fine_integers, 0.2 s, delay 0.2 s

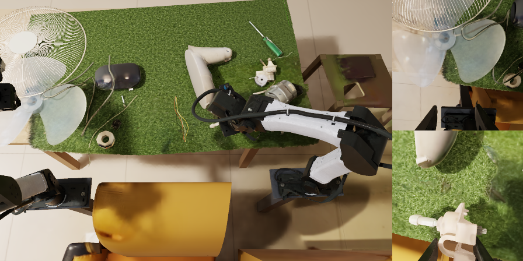R 192 -158 91, 34 7 -94, 31 -95 4, 37. L 221 461 233, 25 1 -97, 4 -100 0, 41. Camera -168 -25 1036, 34 -2 -94, -5 -100 1
19241,-15847,9122,-30386,-4892,-5448,3735,22056,46100,23330,-31121,-613,-3989,4094

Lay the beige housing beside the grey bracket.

18741,-26751,7418,-29928,-5218,-5668,0,22056,46094,23323,-31124,-610,-3985,4078
